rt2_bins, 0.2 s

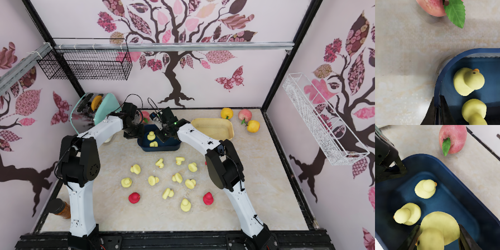R 486 76 93, 48 44 -76, 75 -66 10, 49. L 501 205 51, 34 -10 -93, 2 -99 12, 6. Camera -64 -53 796, 65 -1 -76, -2 -100 0

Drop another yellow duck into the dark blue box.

0 131 131 126 129 127 126 236 128 128 128 128 128 128 255
